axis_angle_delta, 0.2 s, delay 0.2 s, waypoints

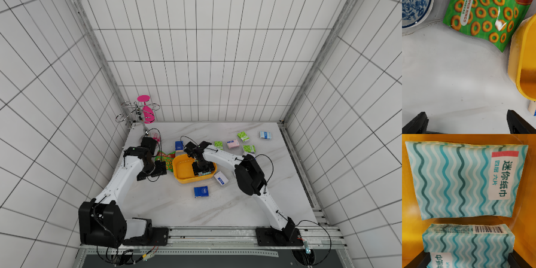R 321 37 26, 7 -7 -100, 24 -97 8, 69. L 247 284 140, 16 0 -99, 24 -97 4, 90. Camera -120 48 890, 65 1 -76, 0 -100 -1

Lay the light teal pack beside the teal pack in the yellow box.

right position: 0.0 0.2 -0.6; rotation: 0.79 -0.61 0.04 1.6; gripper: 6.5
left position: -0.1 0.0 -0.1; rotation: -0.61 0.21 -0.76 0.2; gripper: 9.0
